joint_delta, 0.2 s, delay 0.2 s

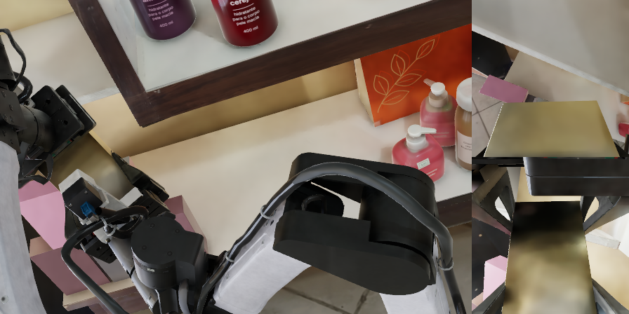R joints 73 94 42 70 42 -25, 237 196 284, 85 47 23, 43 -88 21, 76. L joints 9 69 94 -76 -1 -21, 272 227 336, 63 12 -77, 43 -87 22, 73. Camera -298 -117 850, 67 16 -73, -6 -96 -27

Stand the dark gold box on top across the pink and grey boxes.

R502497497502503498516 L500500500500500501459
